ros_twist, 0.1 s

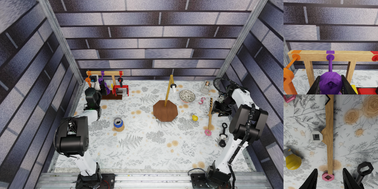R 371 -428 77, 5 12 -99, -34 -93 -13, 44. L 521 323 233, 100 0 -1, 0 -100 1, 34. Camera -120 59 893, 63 0 -78, 0 -100 0

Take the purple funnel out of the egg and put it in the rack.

right_twist: {linear: {x: 0.000, y: 0.000, z: 0.000}, angular: {x: 0.00, y: 0.00, z: 0.00}}
right_gripper: {position: 0.044}
left_twist: {linear: {x: 0.000, y: 0.000, z: -0.003}, angular: {x: 0.00, y: 0.00, z: 0.00}}
left_gripper: {position: 0.000}
